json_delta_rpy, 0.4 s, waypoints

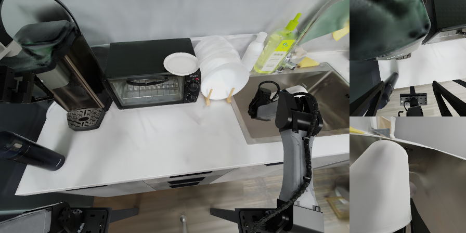R 497 -595 116, 7 -99 -15, -98 -10 19, 8. L 275 349 483, 43 -2 -90, -2 -100 1, 93. Camera 54 -5 744, 53 0 -85, 0 -100 0

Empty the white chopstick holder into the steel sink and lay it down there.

{"right": {"position": {"x": -15.0, "y": -74.0, "z": 19.3}, "rotation": {"roll": -4.4, "pitch": -5.8, "yaw": -6.6}, "grip": 0.00}, "left": {"position": {"x": 0.0, "y": 0.0, "z": 0.1}}}
